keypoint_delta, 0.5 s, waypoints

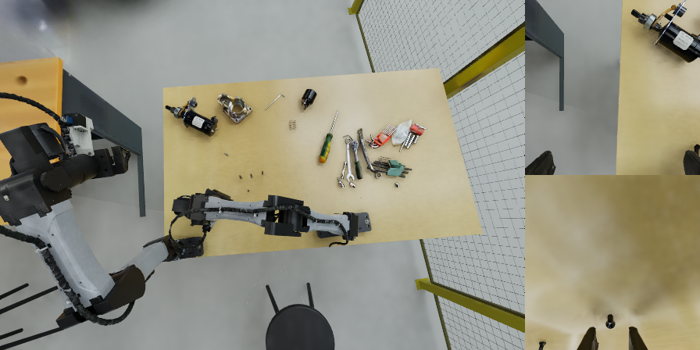R -147 894 84, 13 94 31, -91 -2 41, 24. L -400 591 161, -6 88 48, 99 0 13, 93. Camera 915, 0 98 19, 100 0 0

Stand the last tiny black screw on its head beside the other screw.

R502507501505501498497500502 L500500500504500501495500499
